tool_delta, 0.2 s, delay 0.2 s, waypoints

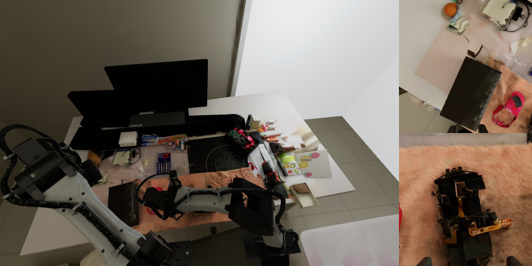R -114 762 245, -6 88 46, 99 0 13, 59. L -359 505 215, -29 89 35, 77 1 63, 17. Camera 804, -1 79 62, 100 2 0

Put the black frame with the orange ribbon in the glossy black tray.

R503501499500502499501 L500499500500500500499
